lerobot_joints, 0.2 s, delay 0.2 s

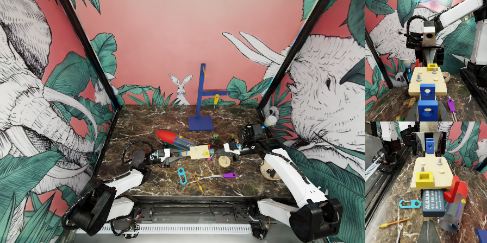R joints 11 68 58 -52 -68 -77, 209 -107 257, 0 94 -34, 96 10 27, 0. L joints -24 72 20 74 60 0, 196 52 269, 6 -98 18, -95 -11 -30, 20. Camera -106 52 886, 62 0 -78, 0 -100 0
{"right_j1.pos": 11.0, "right_j2.pos": 68.4, "right_j3.pos": 57.7, "right_j4.pos": -51.7, "right_j5.pos": -68.0, "right_j6.pos": -77.3, "right_grip.pos": 0, "left_j1.pos": -23.6, "left_j2.pos": 72.2, "left_j3.pos": 19.8, "left_j4.pos": 73.6, "left_j5.pos": 59.6, "left_j6.pos": -0.2, "left_grip.pos": 21}

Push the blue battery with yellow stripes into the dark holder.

{"right_j1.pos": 10.6, "right_j2.pos": 67.9, "right_j3.pos": 57.3, "right_j4.pos": -50.4, "right_j5.pos": -69.5, "right_j6.pos": -76.6, "right_grip.pos": 0, "left_j1.pos": -23.6, "left_j2.pos": 72.9, "left_j3.pos": 19.9, "left_j4.pos": 73.2, "left_j5.pos": 60.1, "left_j6.pos": -0.4, "left_grip.pos": 0}
